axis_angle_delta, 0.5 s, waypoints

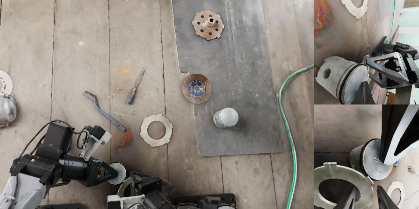R 95 -15 47, 48 45 -76, 85 -2 52, 37. L 116 41 72, -21 -85 -48, -14 -46 87, 0. Camera 178 21 767, 18 -15 -97, -3 -99 15

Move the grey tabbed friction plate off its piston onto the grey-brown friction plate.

right position: 0.0 0.0 0.0; rotation: 0.99 -0.14 0.01 0.5; gripper: 2.5
left position: 0.0 0.3 -0.7; rotation: 0.95 -0.16 0.26 2.2
